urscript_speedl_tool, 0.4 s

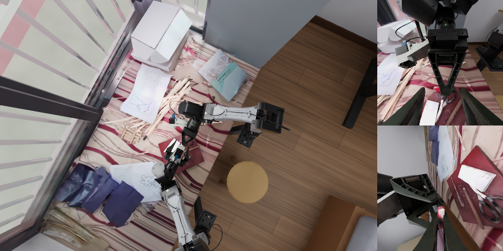R -19 985 -19, -42 40 -81, 17 92 36, 11. L -30 976 -30, 40 38 84, 90 2 -44, 65. Camera 1127, 0 100 7, 100 0 0

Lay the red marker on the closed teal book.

speedl(in_tool([-0.011, 0.034, -0.093, -0.16, -0.01, 0.00]), a=5) # right
rq_move(255) # right
speedl(in_tool([0.026, -0.001, -0.096, -0.01, -0.03, 0.00]), a=5) # left
rq_move(74) # left
